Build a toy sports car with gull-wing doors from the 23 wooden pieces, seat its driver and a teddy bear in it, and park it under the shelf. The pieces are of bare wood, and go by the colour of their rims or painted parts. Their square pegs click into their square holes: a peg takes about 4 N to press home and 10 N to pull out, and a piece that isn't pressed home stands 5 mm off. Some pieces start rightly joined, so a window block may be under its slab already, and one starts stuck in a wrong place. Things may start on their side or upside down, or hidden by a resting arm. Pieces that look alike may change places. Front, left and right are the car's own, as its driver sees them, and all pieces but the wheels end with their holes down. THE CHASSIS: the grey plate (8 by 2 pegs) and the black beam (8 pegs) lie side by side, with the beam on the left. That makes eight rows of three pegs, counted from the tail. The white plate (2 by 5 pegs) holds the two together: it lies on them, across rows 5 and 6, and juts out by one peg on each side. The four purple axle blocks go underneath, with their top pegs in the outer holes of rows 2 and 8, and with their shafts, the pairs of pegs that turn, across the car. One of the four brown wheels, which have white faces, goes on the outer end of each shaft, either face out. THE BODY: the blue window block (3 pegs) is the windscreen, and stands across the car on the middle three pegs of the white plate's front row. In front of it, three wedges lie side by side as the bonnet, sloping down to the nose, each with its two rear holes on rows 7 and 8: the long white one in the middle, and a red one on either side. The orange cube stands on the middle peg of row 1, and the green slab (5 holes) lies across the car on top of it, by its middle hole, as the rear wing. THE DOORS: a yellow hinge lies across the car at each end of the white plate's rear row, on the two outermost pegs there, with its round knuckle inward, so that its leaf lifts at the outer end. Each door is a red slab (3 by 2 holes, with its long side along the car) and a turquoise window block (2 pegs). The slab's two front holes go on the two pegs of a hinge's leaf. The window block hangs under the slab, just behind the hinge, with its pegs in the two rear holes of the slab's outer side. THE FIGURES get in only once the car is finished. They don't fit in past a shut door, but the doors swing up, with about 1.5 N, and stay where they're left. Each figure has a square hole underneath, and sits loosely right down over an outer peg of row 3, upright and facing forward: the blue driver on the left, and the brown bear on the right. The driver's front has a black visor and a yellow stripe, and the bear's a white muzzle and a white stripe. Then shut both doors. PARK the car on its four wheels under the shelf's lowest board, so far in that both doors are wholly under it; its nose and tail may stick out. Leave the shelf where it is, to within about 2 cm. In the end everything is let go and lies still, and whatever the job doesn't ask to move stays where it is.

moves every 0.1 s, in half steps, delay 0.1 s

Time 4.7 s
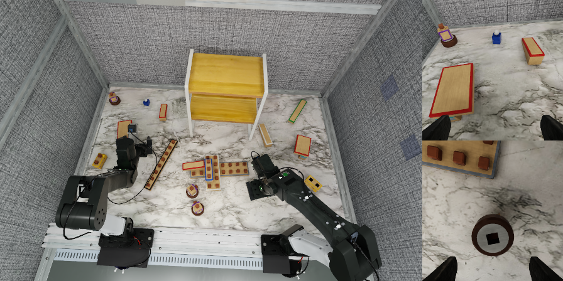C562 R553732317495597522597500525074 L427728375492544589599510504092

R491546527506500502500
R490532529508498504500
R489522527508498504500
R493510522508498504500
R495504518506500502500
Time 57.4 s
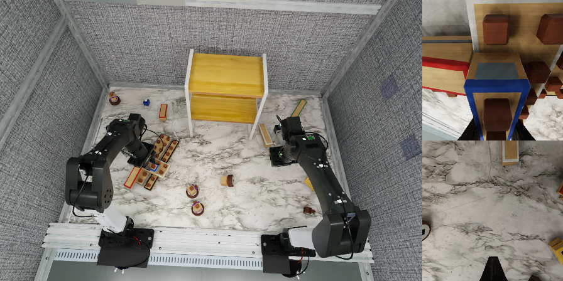C562 R569712341497597524599500514000 L444732342523596485543504590031

L498474506
L498474506
L498476506
L498476506
L498476506
L498476506
L498476506
L498478506
L500486504
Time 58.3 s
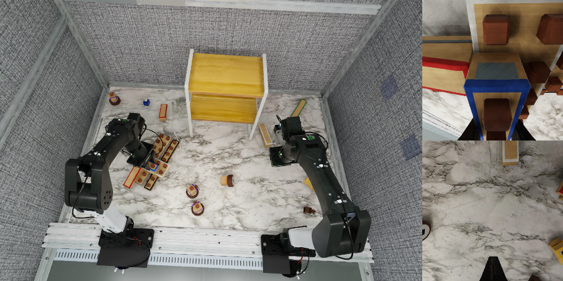C562 R569712341497597524599500514000 L444730342523596487543503590031

L500496502
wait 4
L498506502
L498514500500504500490
L498520500
L500518500
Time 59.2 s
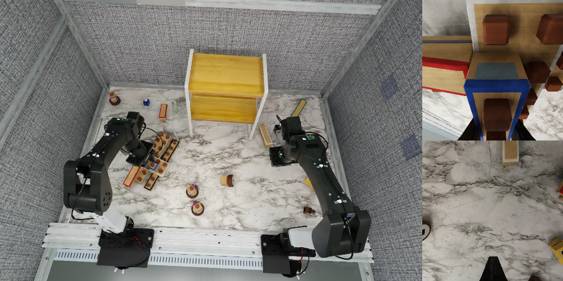C562 R569712341497597524599500514000 L444729342523597488543501590031

L500518500
L500518498
L500518496
L500518496
L500518496
L498518496
L500518496
L500516496
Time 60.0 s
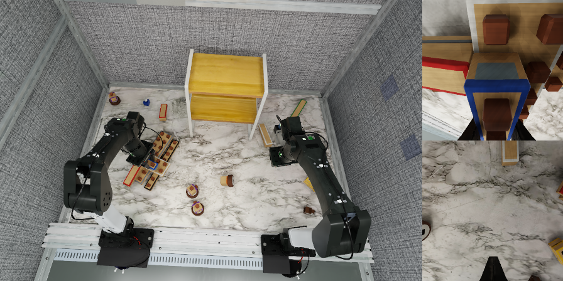C562 R569712341497597524599500514000 L444729343523597489544500590031

L500516496
L500516496
L500516494
L500516494
L498516494
L500514496
L500514496
L500514496
L498514496
L500514496
L500514494
L500514494
L500514494
L500512496
L500512496
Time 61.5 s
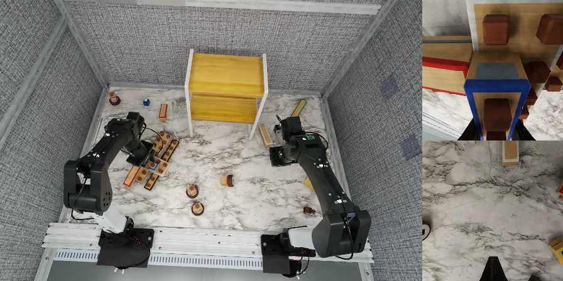C562 R569712341497597524599500514000 L444729343523597489544500590031

L500514496
L504518496
L504520496
L504518496
L502516496
L502514496
L502514496
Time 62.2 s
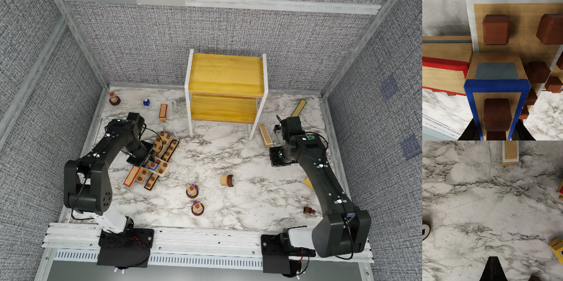C562 R569712341497597524599500514000 L444730343523597489544500590031

L502514496
L502514496
L502514496
L502514496
L502512496
L502506496
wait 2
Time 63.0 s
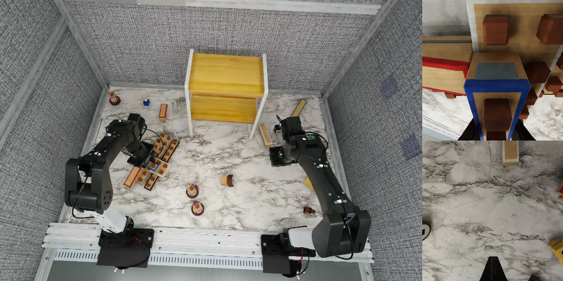C562 R569712341497597524599500514000 L444732343523597488544501590031

hold
L502500498
L504502498
L504502498
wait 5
L500502500
L500504500498500500490
L500508500
L500508502496500500490
L500508502
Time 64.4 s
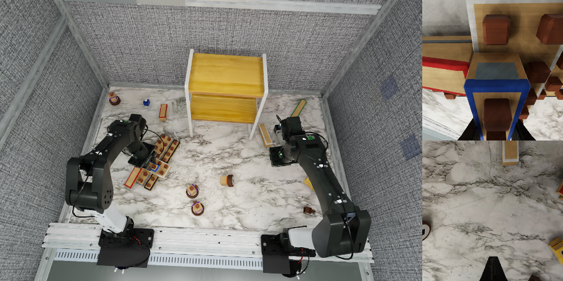C562 R569712341497597524599500514000 L445733342523596487544502590031

L500510502
L498512504496502502490
L498510504
L498508504
L498510504
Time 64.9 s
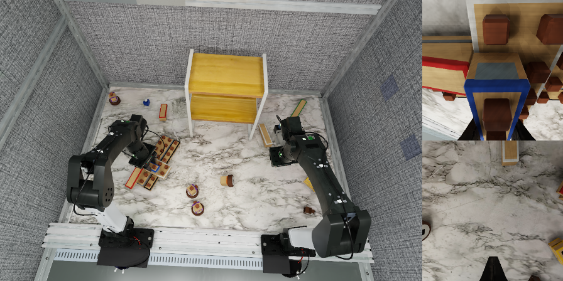C562 R569712341497597524599500514000 L445734342523596485544504590031

L498510504
L498510504
L498510504
L498510504
L498508504
L500500500500500500490
hold
L500498500
L498496498
L498496498
L498494498
L498492498
L498492498
L494502494502500504490
L491512490502500506490
L489518489502500508490
L485522487499500510490
L483526485495500512490
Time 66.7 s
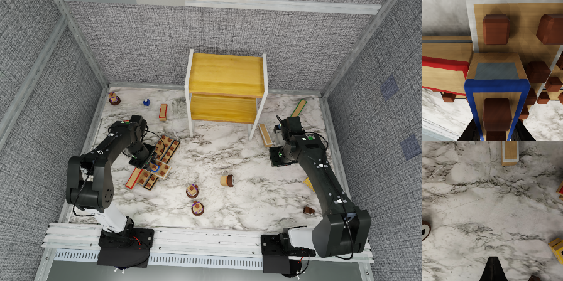C562 R569712341497597524599500514000 L445734342523596486544502590031

L479530483493502514490
L477534479491502517490
L473536477489502519490
L473534477489502517490
L473530479489500517490
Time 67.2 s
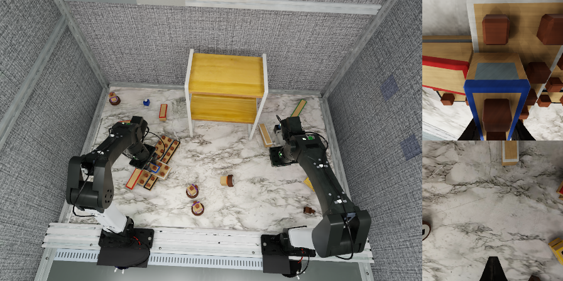C562 R569712341497597524599500514000 L445735342522597487544502590031

L473532477489500517490
L473530479489500517490
L479522483493500512490
L485512489496500508490
L494500492498500504490
L500490498502500500490
L498490498
L498492498
L498492496
L498492496
L498492498
L498492498
L498492496
L498492496
L498492498
L498492498
L498492496
L498492498
L498492496
L498492498
L498492498
L498492498
L498492498
L498492496
L498492498
L498492496
L498492496
L498492498
L498492498
L498492496
L498492496
L498492496
L498492498
L498492496500500500522
L498494498500500500522
L498494498500500500520
L498492498
L498492498
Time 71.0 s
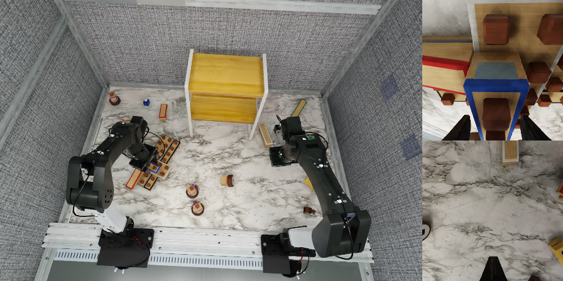C562 R569712341497597524599500514000 L445735342522597487544502590052

L498492498
L498492498
L498494498
L496480500
L494468502
L492430506
L491400511504504500500
L519398517518534491500
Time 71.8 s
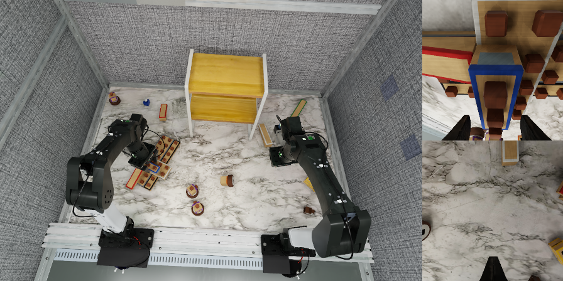C562 R569712341497597524599500514000 L445730343522597486545502590052

L545414516527566482500
L573442508535590478500
L591456509541604476500
L601462512547608473500
L603460522554608469500
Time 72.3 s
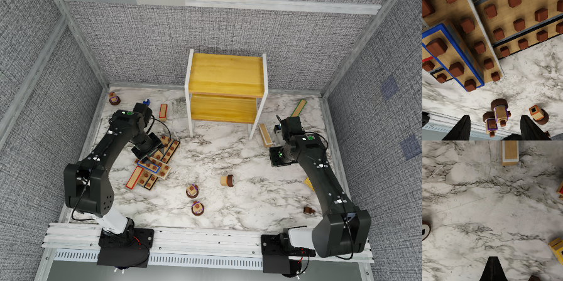C562 R569712341497597524599500514000 L455718345526596492577484562052

L608464526560608467500
L611468524564608466500
L615478520566608466500
L617488514568608464500
L614502504568608466500
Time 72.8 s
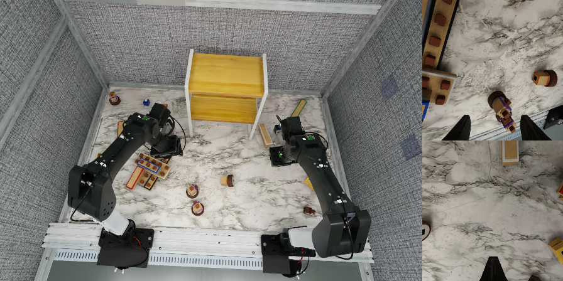C562 R569712341497597524599500514000 L474715346539592500592461494052

L614508500570608464500
L618512493574608462500
L617516487576606460500
L615520478580604458500
L615518472582604455500
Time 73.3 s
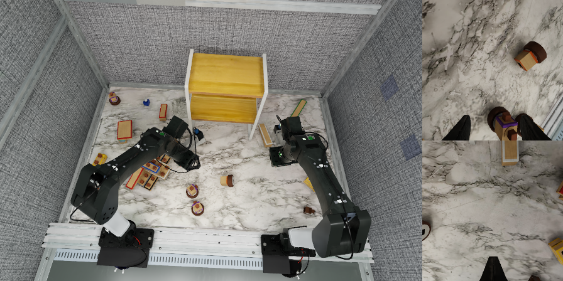C562 R569712341497597524599500514000 L492723340552585498559463428052

L607512470580598454500
L602504468577592452500
L587508481562570459500
L576518490546550465500
L560514503531530472500
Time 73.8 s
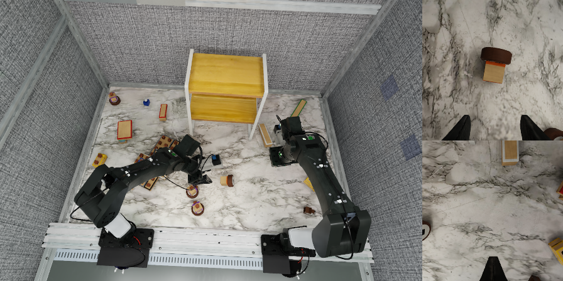C562 R569712341497597524599500514000 L506730331565576496506489401052

L544516506517518479500
L532504506511512483500
L526496505507508486500
L522496501505508488500
L518498499503508490500
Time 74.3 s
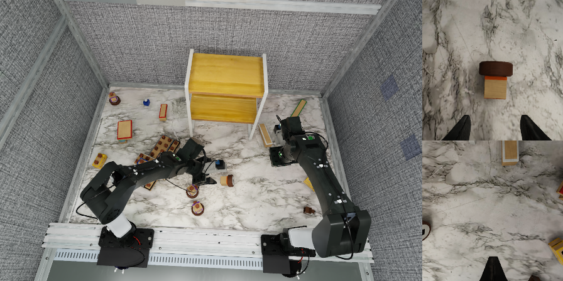C562 R569712341497597524599500514000 L511733331569572498498498400052

L516500499501506490500
L516500499501506490500
L516500499501506490500
L514500497501506490500
L514500497499506490500
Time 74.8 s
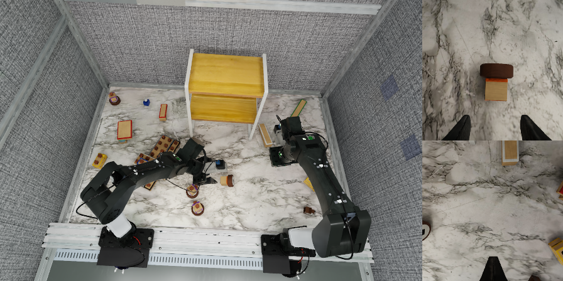C562 R569712341497597524599500514000 L511733332570572498498499400052

L514502497500506492500
L514500497500506492500
L514500497500506492500
L514500497500506492500
L514500497500506492500
L514500497500506492500
L514500497502506492500
L510498499502504492500
